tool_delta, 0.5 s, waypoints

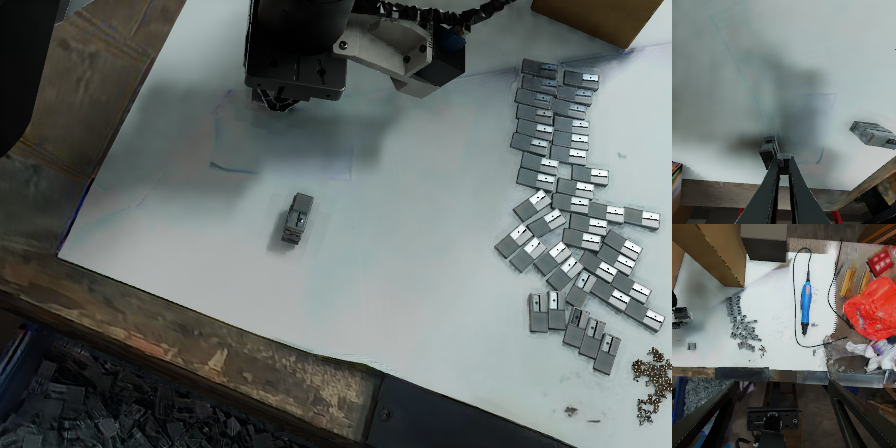R 418 387 159, 14 89 44, 95 -1 -30, 93. L 60 666 379, -6 100 -5, -6 -6 -100, 11. Camera 699, 14 91 38, 99 -15 0

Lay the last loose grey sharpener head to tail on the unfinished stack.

R500500500 L504488477506509488489
